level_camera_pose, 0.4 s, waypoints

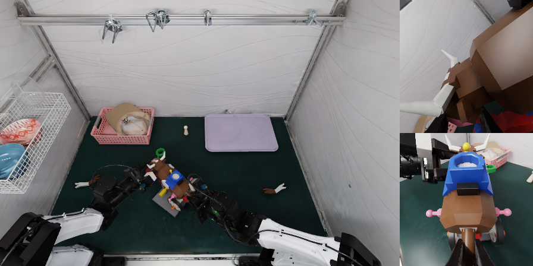R -30 728 318, -71 39 58, 66 8 75, 16. L -191 723 438, 62 8 78, 49 74 -47, 36. Camera 900, 0 76 65, 100 0 0
R493682330429539558566508575016 L452681359562508578549574453036

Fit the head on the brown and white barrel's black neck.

R491682327452536580587509549000 L458680361582509556531575442000
